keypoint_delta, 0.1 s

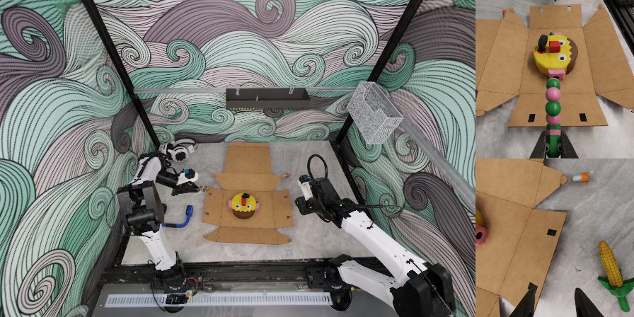R 265 754 394, -20 81 55, 96 4 29, 36. L -190 729 443, 79 61 -2, -5 3 -100, 12. Camera 890, -1 76 65, 100 1 0

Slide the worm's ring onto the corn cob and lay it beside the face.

R533526490486501485473502496 L500500500501500511500500488
